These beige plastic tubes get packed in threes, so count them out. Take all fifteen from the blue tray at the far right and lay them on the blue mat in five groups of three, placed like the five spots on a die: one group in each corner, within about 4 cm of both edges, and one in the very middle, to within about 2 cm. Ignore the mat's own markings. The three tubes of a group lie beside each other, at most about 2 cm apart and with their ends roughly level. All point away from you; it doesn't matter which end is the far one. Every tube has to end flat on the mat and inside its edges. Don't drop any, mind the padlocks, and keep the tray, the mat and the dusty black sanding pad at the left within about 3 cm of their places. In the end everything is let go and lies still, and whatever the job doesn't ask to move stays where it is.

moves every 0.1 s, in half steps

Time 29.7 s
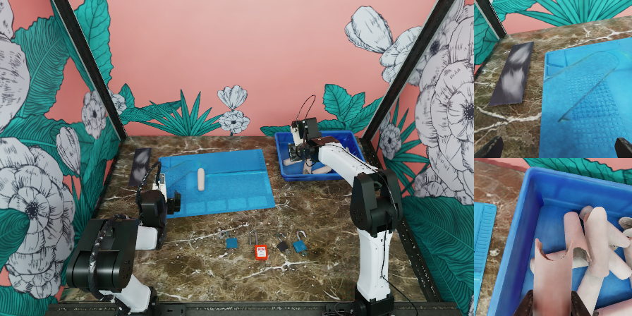C551 R556697418494580560598493518028 L430704376483543589598519510096

R421424497525508521490
R434422502524506519490
R428422500525506521490
R426426500525506521490
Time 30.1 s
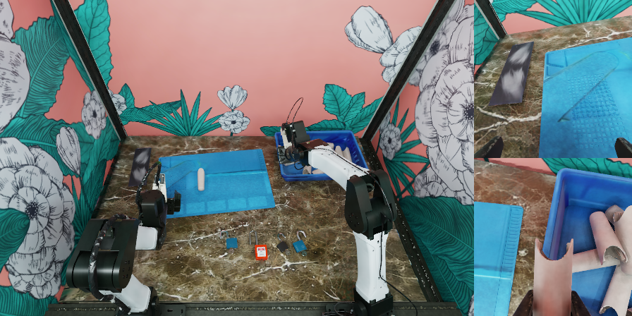C551 R545697415492579561599497517028 L430704376483543589598519510096

R419430499525508523490
R432432502523506522490
R428438500521506522490
R428444502521508522490
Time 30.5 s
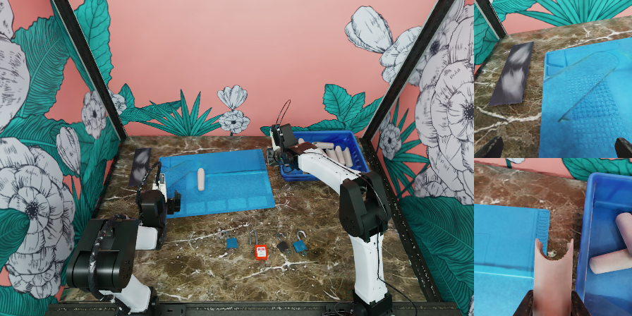C551 R533696412488577563599501517028 L430704376483543589598519510096

R418448501521508524490
R428450506521506522490
R422456507519506522490
R421464511517506522490
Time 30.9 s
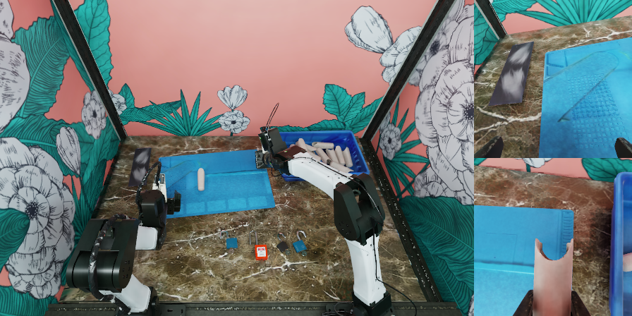C551 R522696409485575565599505516028 L430704376483543589598519510096

R413466510517508524490
R425462511517506522490
R421460509519506522490
R419456511519506524490
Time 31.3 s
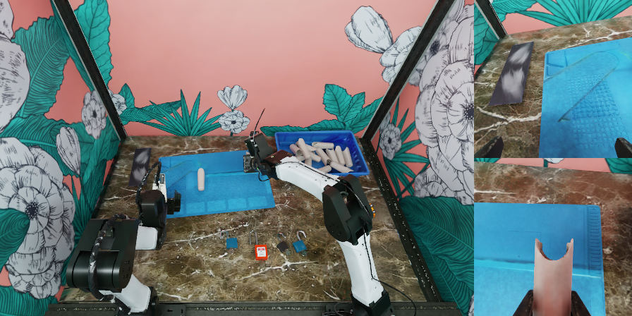C551 R511698406483574565598509516028 L430704376483543589598519510096

R409458510519508526490
R423458509517506524490
R420462507517506524490
R418462507515506524490
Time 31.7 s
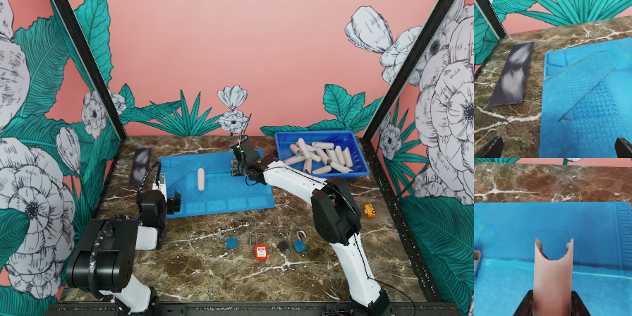C551 R500700404480572566598513516028 L430704376483543589598519510096

R408462508517508524490
R422460507515506522490
R422466501513506523490
R424470501510506521490
